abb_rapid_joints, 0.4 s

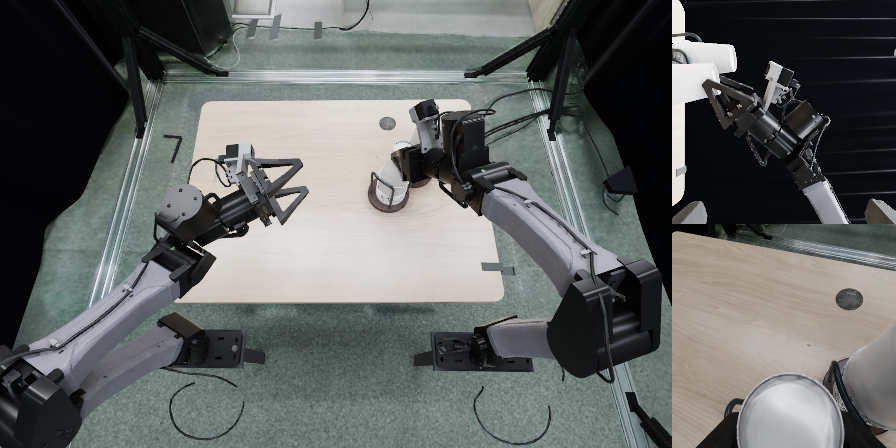R joints 18 84 60 -16 -10 2, 393 -146 187, 65 41 -64, 41 -90 -16, 57. L joints -29 58 31 31 31 -90, 262 70 302, 50 -87 3, -4 1 100, 92. Camera -45 -6 837, 38 1 -92, 1 -100 -1
T_ROB_R: MoveAbsJ [18.4,84.1,59.8,-15.5,-10.0,2.2], vmax, fine, tool0;
T_ROB_R: g_MoveTo 56.8;
T_ROB_L: MoveAbsJ [-29.1,58.3,30.6,31.0,31.1,-90.5], vmax, fine, tool0;
T_ROB_L: g_MoveTo 92.0;

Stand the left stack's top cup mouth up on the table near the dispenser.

T_ROB_R: MoveAbsJ [18.1,83.1,59.7,-15.8,-10.7,2.2], vmax, fine, tool0;
T_ROB_R: g_MoveTo 53.7;
